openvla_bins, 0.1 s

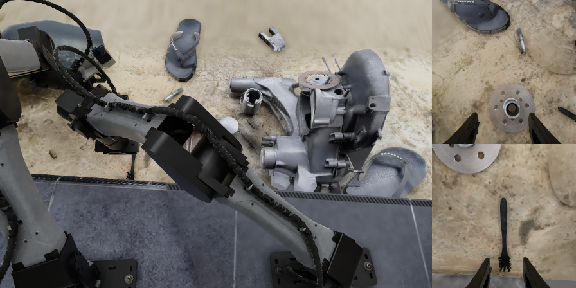R -235 9 747, -3 25 97, 100 0 4, 38. L -302 -157 780, 51 -1 86, 53 79 -30, 57. Camera 775, 3 -41 -91

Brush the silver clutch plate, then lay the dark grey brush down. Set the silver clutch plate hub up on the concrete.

127 129 129 128 128 128 105 128 128 129 128 129 128 160
